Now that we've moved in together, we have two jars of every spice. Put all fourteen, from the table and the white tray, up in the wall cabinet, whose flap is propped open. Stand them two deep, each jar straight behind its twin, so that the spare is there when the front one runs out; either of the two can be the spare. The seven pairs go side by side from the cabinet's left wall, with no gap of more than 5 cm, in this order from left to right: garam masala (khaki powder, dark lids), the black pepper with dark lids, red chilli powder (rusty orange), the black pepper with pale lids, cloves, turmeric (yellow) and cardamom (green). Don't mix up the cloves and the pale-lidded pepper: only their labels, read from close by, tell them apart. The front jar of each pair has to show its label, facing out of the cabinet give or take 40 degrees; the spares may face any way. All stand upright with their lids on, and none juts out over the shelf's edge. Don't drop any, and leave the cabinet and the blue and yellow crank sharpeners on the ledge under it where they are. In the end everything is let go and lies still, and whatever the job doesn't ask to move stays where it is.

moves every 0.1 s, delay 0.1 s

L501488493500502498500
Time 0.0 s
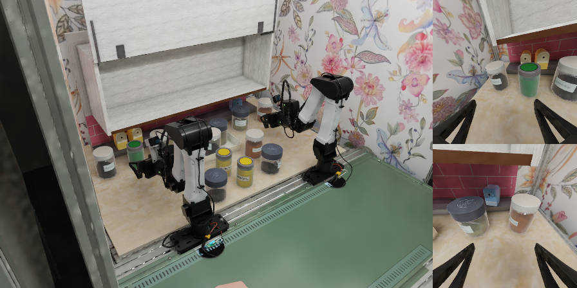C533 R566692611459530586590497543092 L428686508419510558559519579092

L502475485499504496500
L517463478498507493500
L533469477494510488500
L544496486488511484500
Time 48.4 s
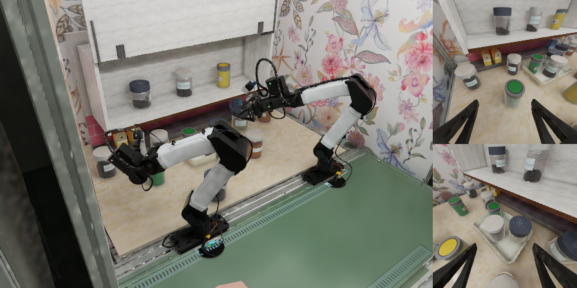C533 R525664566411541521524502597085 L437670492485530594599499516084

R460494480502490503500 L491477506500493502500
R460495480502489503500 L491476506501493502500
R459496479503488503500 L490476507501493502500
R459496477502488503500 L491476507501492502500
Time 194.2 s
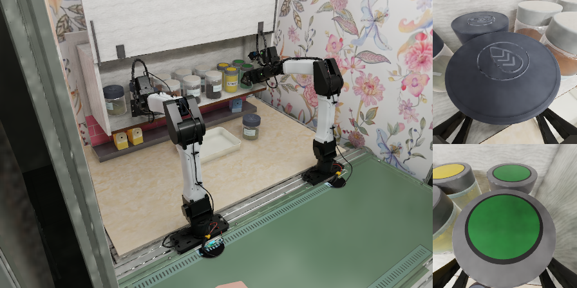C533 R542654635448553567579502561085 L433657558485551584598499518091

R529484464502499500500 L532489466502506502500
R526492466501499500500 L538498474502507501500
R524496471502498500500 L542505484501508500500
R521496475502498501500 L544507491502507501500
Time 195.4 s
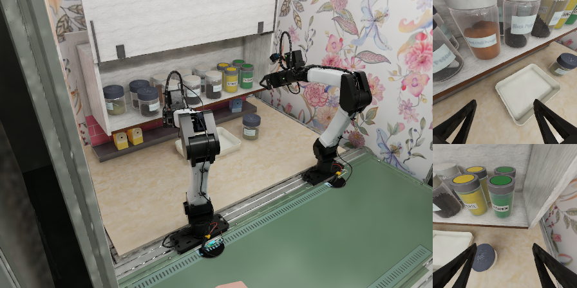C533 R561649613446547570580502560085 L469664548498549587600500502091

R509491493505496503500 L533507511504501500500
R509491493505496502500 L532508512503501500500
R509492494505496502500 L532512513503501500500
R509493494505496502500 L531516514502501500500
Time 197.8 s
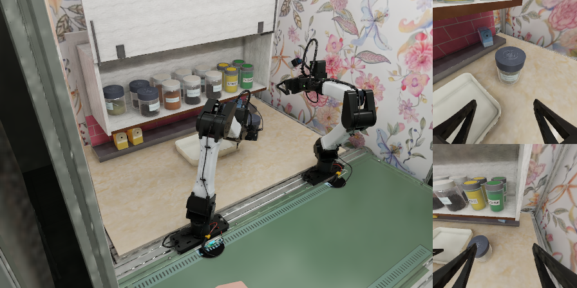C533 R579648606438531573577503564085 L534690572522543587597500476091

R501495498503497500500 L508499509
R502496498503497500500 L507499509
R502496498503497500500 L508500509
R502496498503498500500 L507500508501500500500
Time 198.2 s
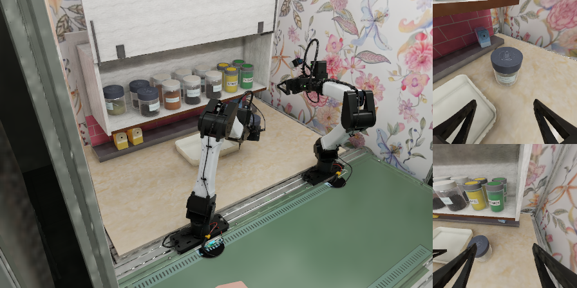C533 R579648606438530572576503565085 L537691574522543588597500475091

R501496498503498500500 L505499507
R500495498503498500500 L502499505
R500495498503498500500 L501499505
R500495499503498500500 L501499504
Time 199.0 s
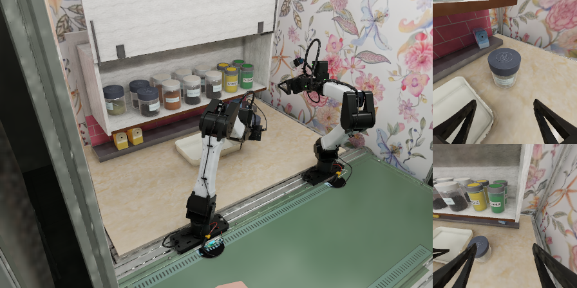C533 R580647605436527572575501566085 L538691575522542588597500475091

hold
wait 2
L502505514498500500500
L505510528496500501500
L506514535494500501500
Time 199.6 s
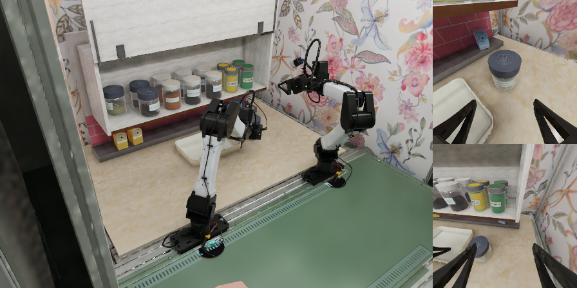C533 R580646605436527572575501566085 L539691578522541588597500475091

L505520532492501502500
L503523529490501503500
L501525530491501503500
L501527530491501502500
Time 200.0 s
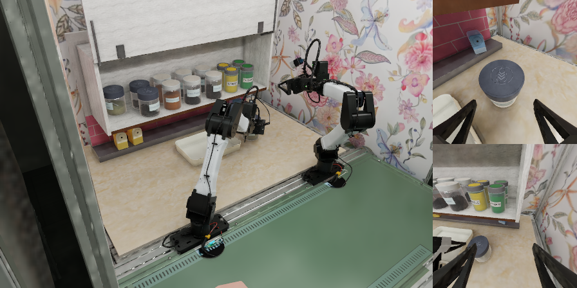C533 R580647605436527572575501566085 L543693591522543587597500476091

L501530527492501502500
L501531525493501502500
L500527518494502502500
L499523513495502502500
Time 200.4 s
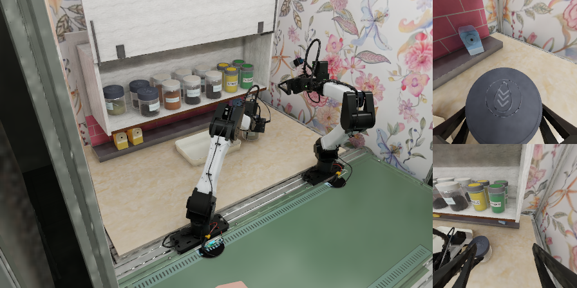C533 R580647605436527572575501566085 L546699602521546586597500476091

L497516505496502502500
L496510502497501501500
L494508500497501501500
L494507500497501501500
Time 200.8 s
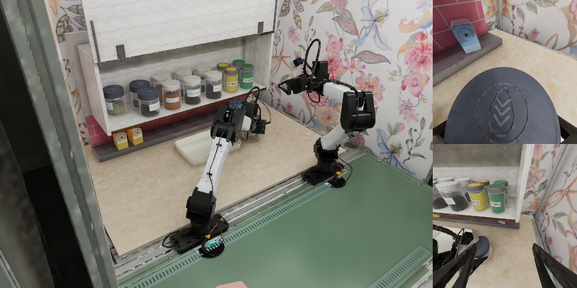C533 R580647605436527572575501566085 L546702604521548585597500476091

L494507500497501501474
L494507500497501501474
L495507500498501501480
L496507499498501501480
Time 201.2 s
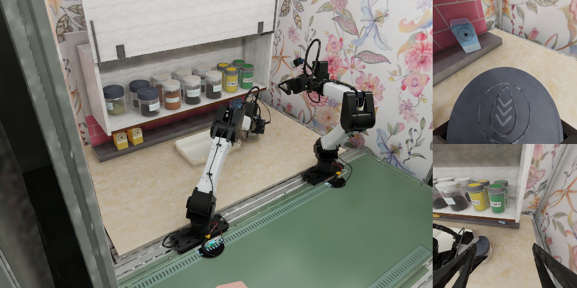C533 R580647605436527572575501566085 L546702604521548585597500476086

L496507499498501501480
L497499496
L498491493
L499475494499499501490
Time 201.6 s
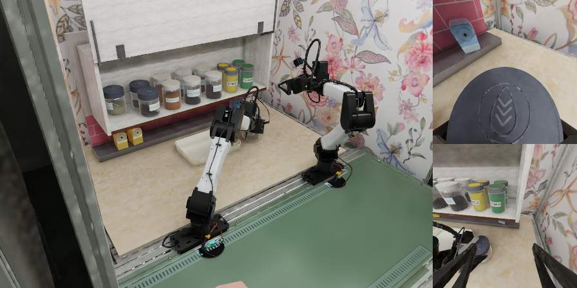C533 R580647605436527572575501566085 L546702604523548584597500474086

L499459494500499500490
L487444487499496500490
L475430481500493499490
L477432485503493499490
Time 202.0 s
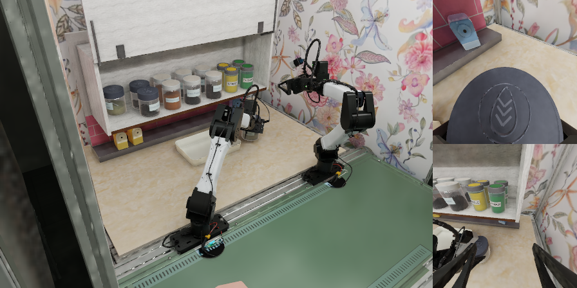C533 R580647605436527572575501566085 L544701601521555581597501474086

L469425484507491497490
L464424480509490497490
L461432474508490497490
L461433476509490497490
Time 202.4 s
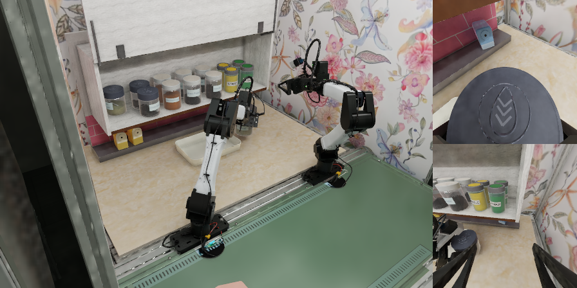C533 R580647605436527572575501566085 L534690595515558580598501481086

L466435481511490497490
L467440481511491497490
L467445479510491497490
L467448478510491497490
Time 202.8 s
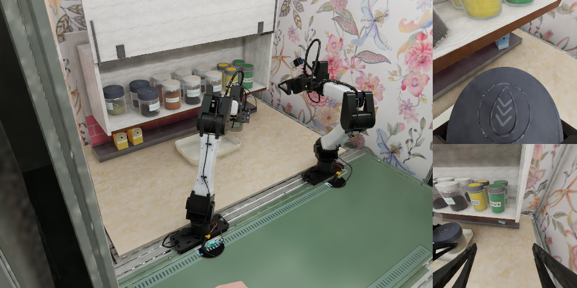C533 R580647605436527572575501566085 L523681588508557582599502488086

L465447478510491497490
L465447478510491497490
L466448478510491498490
L465450477510490498490
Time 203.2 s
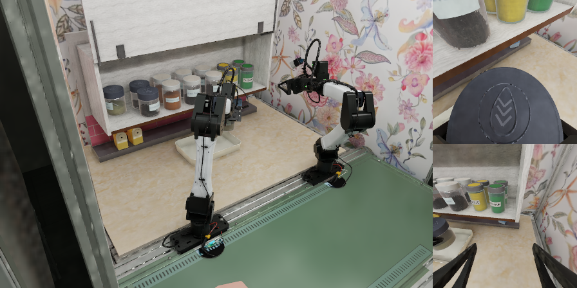C533 R580647605436527572575501566085 L512675581503557582600502496086

L464453476510490498490
L463456475510490498490
L462457475509490498490
L462458475509490499490
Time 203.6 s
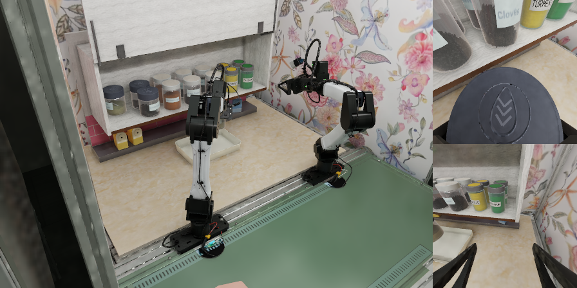C533 R580647605436527572575501566085 L500670574496557582600502504086

L463458475509490499490
L463460474509491499490
L463462473509491500490
L464464473509491500490
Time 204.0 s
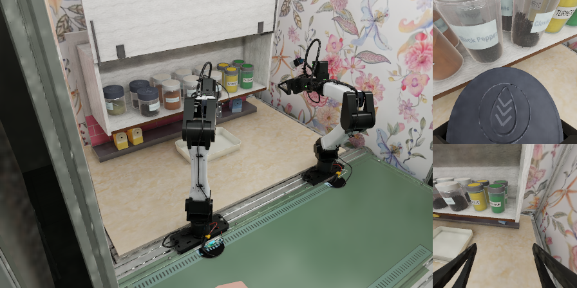C533 R580647605436527572575501566085 L487665566488556582599502513086

L465465473509492500490
L466465474509492500490
L466466474508493500490
L467467474508494501490
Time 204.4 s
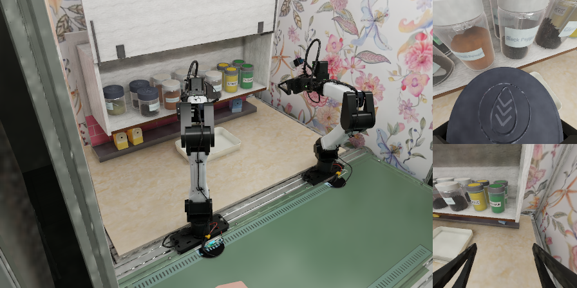C533 R580647605436527572575501566085 L474661558479556580597501524086

L468468474508494501490
L469470474508495502490
L469470475508495502490
L469470475507495502490
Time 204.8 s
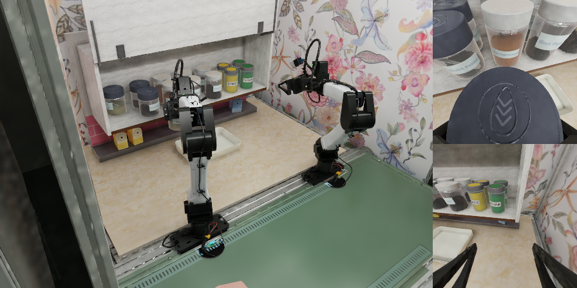C533 R580647605436527572575501566085 L461657551472555578594501534086

L469470475507495502490
L470470476507495503490
L470468476508496503490
L471466477509496504490
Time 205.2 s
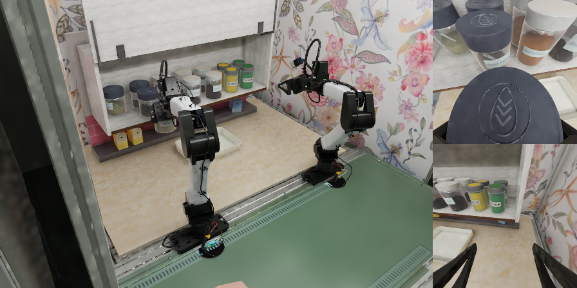C533 R580647605436527572575501566085 L448656543465557575591501542086

L470465478509496504490
L470463479509496505490
L473462482509497505490
L483461489510499506490
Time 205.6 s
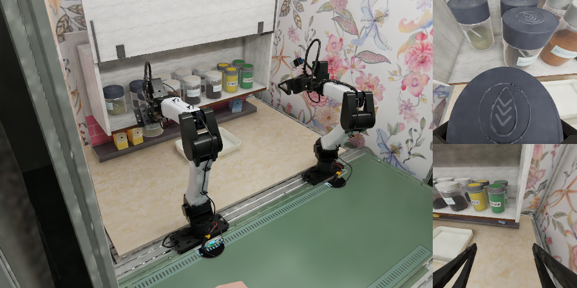C533 R580647605436527572575501566085 L435655534459558570587500550086

L487460492510500507490
L490462494510500507490
L489462494510500506490
L489462494510499507490
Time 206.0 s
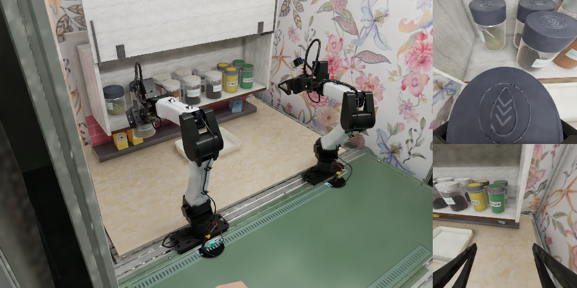C533 R580647605436527572575501566085 L429654530457558569585500553086

L492463497509500507490
L495465499509501507490
L496466499508501506490
L495468499508501506490
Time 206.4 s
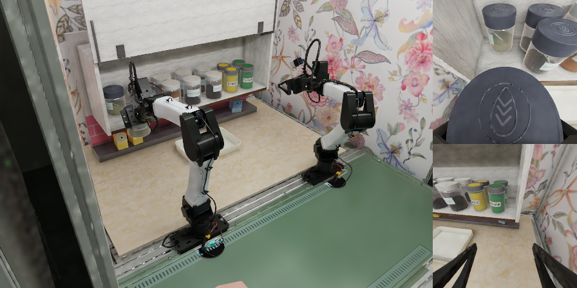C533 R580647605436527572575501566085 L425652528455557569583500555086

L495469499508500506490
L495471500508500506490
L498472502508501506490
L499472503508502506490
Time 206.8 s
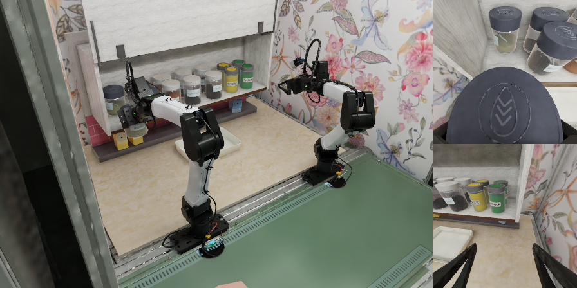C533 R580647605436527572575501566085 L423651526454557568582499557086

L501472504508502506490
L501472505507502507490
L501472505507502507490
L501472505507502507490
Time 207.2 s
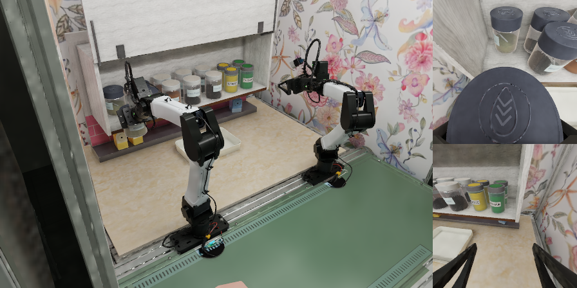C533 R580647605436527572575501566085 L423650526454557568582499557086

L501475504507501506490
L502479503506501505490
L502483501505501504490
L502487500504500503490
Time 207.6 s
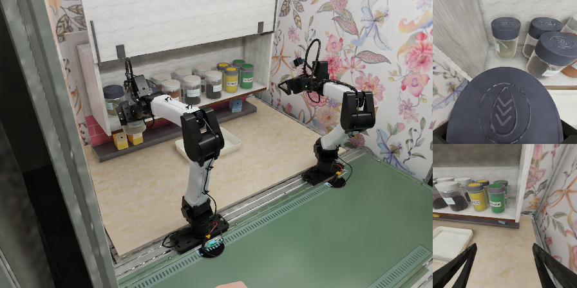C533 R580647605436527572575501566085 L422647526452553570583500556086

L501492500503500502490
L500497501
L500502501
L501504500
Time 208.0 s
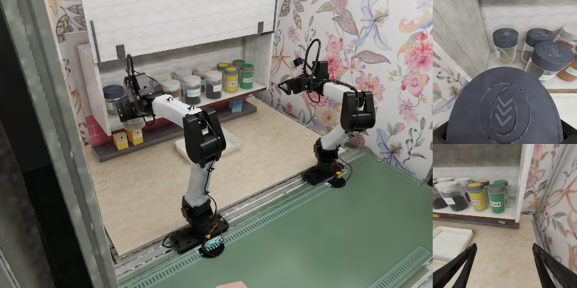C533 R580647605436527572575501566085 L422643527451548572583501556086

L501505500
L501504500
L501504500
L501504500
L501504500
L500504500
L500504500
L500504500
L493501513
L487499526
L487498525
L483500526501499500490
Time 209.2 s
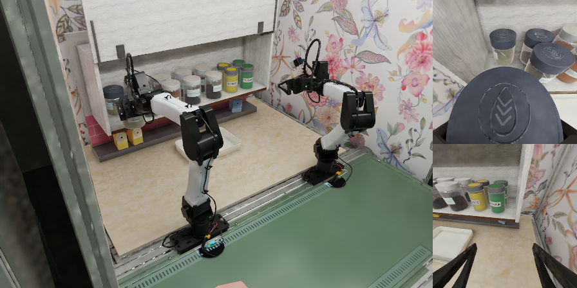C533 R580647605436527572575501566085 L421643531452549573584501554086

L480502526
L474502533502497501490
L472503538502498501490
L473504536502498502490
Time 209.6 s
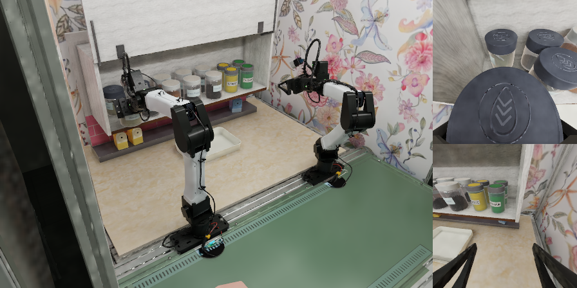C533 R580647605436527572575501566085 L416647540453551573584500554086

L475503533503498502490
L479500527503498502490
L482499522503498502490
L487502514502498502490
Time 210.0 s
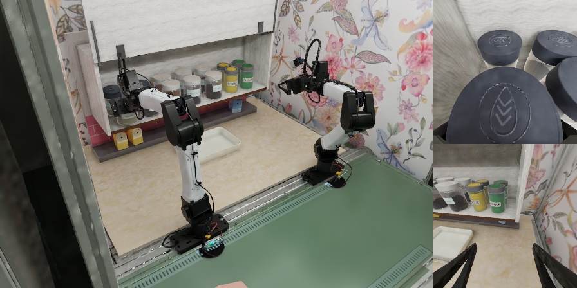C533 R580647605436527572575501566085 L410650549453551573584500554086

L491506508502498502490
L493507505502498501490
L494509503
L495511502500498500514
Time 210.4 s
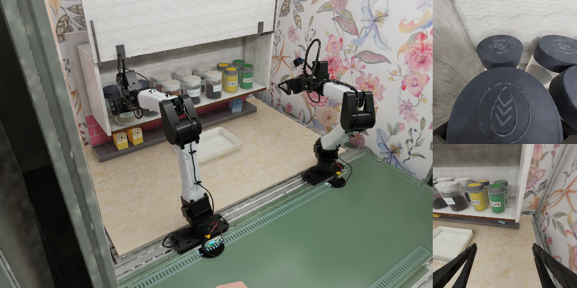C533 R580647605436527572575501566085 L408650552452548574584500554086

L496511501499498499507
L496509501499498500506
L497511500498498499500
L498515499497498498500
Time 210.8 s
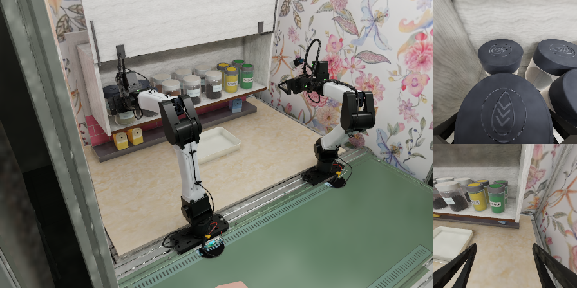C533 R580647605436527572575501566085 L407649552451545575584500555091

L498516498496498497500
L503514486495499496500
L508511474494500496500
L515506463495500497500
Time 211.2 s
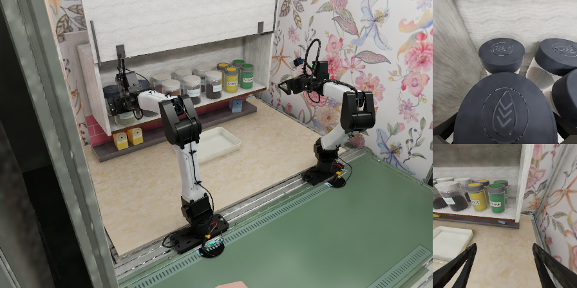C533 R580647605436527572575501566085 L408651552451547573583500555091

L521491457
L523477455503501503500
L525474457506501505500
L525479462506502505500
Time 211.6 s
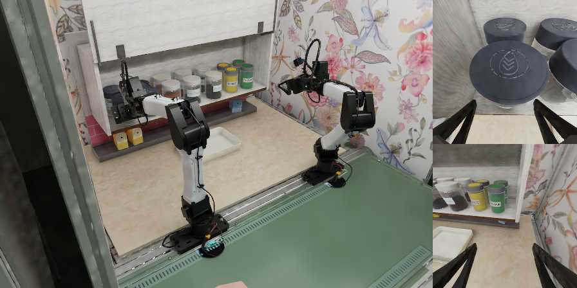C533 R580647605436527572575501566085 L414653540451550571582500557091

L523483465508502506500
L521483465510502507500
L519484465510502508500
L513483476509502507500
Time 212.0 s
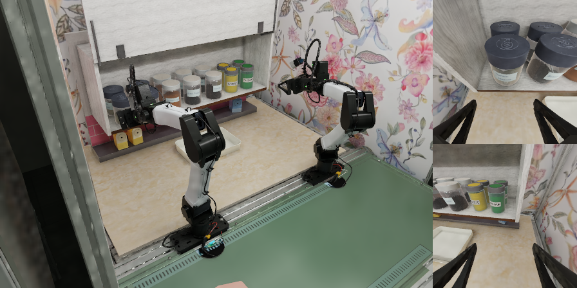C533 R580647605436527572575501566085 L423651528449544574582499557091

L509481482509502507500
L508485484508502507500
L509489482506502506500
L509488483506502506500
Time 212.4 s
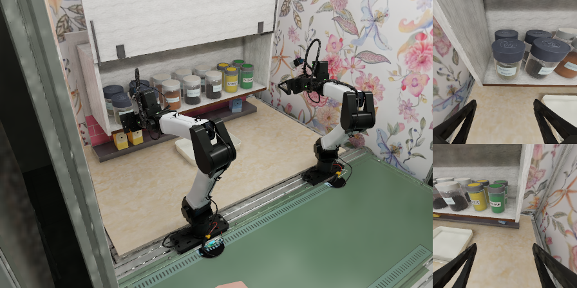C533 R580647605436527572575501566085 L426649521447536577582499557091

L507486486506503506500
L506489489505503505500
L505491490504503504500
L506492491503502504500
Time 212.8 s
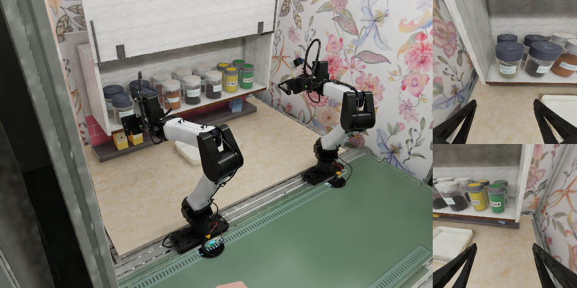C533 R580647605436527572575501566085 L428647517446531578582499557091

L506491490503502504500
L506491490503502504500
L504492493503502504500
L503494496502502503500
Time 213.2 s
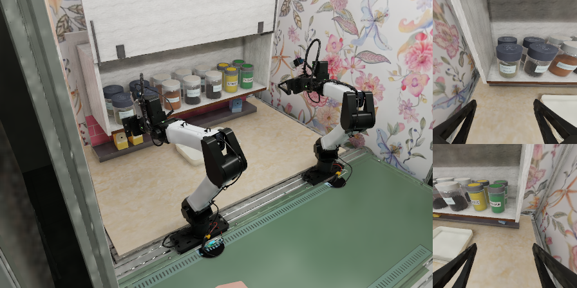C533 R580647605436527572575501566085 L429646515445528579582499557091

L502495498501502503500
L502495498501502503500
L502495498501502502500
L502496497500502502500
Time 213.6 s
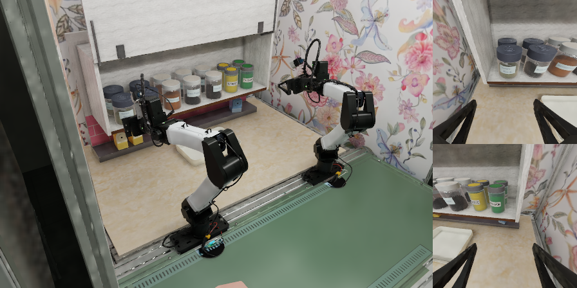C533 R580647605436527572575501566085 L429646514445526579582499557091

L502496498
L502496498
L502499499
hold
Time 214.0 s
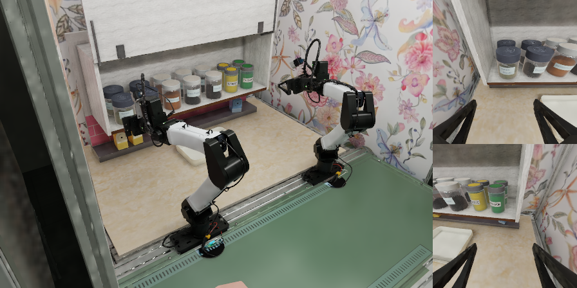C533 R580647605436527572575501566085 L430644514446525580583500556091

hold
hold
hold
hold
hold
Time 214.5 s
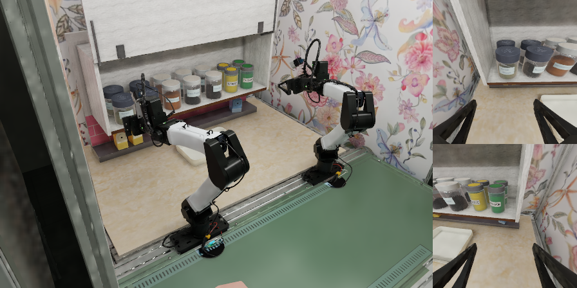C533 R580647605436527572575501566085 L430645514446525581583501555091

hold
hold
hold
hold
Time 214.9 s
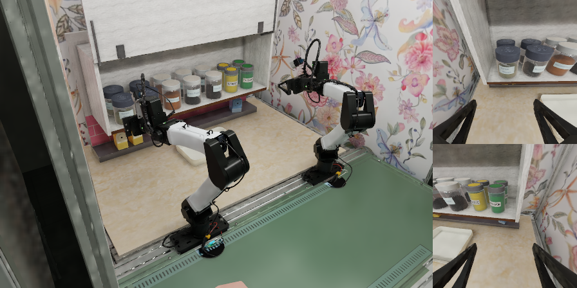C533 R580647605436527572575501566085 L430645514446526580583501555091

hold
hold
hold
hold
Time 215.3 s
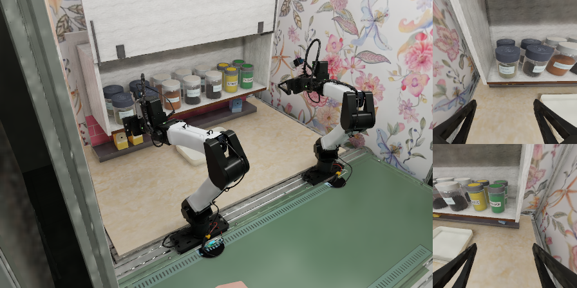C533 R580647605436527572575501566085 L430645514446526580583501555091

done
